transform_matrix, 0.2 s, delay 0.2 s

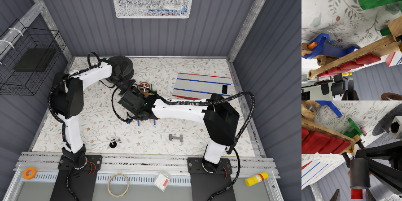R 277 10 150, 80 3 -60, 35 78 51, 32. L 309 42 111, -21 -66 -72, 83 -51 22, 7. Camera -189 -47 818, 56 3 -83, 3 -100 -1
right matrix: -0.487 0.355 0.798 0.277 0.623 0.781 0.033 0.010 -0.612 0.513 -0.601 0.150; gripper: 0.032
left matrix: 0.517 0.829 -0.212 0.309 0.550 -0.512 -0.660 0.042 -0.656 0.224 -0.721 0.111; gripper: 0.007

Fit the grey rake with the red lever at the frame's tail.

right matrix: -0.502 0.343 0.794 0.281 0.626 0.777 0.060 0.017 -0.597 0.527 -0.605 0.145
left matrix: 0.517 0.829 -0.212 0.309 0.551 -0.512 -0.659 0.042 -0.655 0.224 -0.721 0.111; gripper: 0.000
